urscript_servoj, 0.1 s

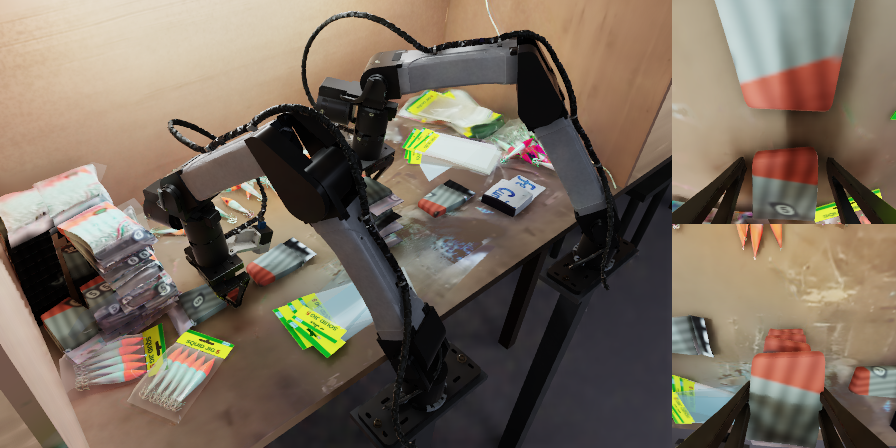R joints 38 126 114 -70 4 32, 367 48 106, 14 3 -99, 12 -99 -2, 59. L joints 22 124 90 -58 4 111, 370 363 16, -1 -9 -100, -100 -2 1, 82. Camera -257 588 705, 61 -47 -65, -61 -79 -1
servoj([0.6684, 2.1974, 1.9895, -1.2275, 0.0628, 0.5505]) # right
rq_move(93) # right
servoj([0.3814, 2.1572, 1.5628, -1.0173, 0.0771, 1.9337]) # left
rq_move(32) # left

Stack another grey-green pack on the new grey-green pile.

servoj([0.6633, 2.2400, 2.0097, -1.2325, 0.0511, 0.5466]) # right
rq_move(122) # right
servoj([0.3823, 2.1550, 1.5675, -1.0149, 0.0777, 1.9347]) # left
rq_move(33) # left
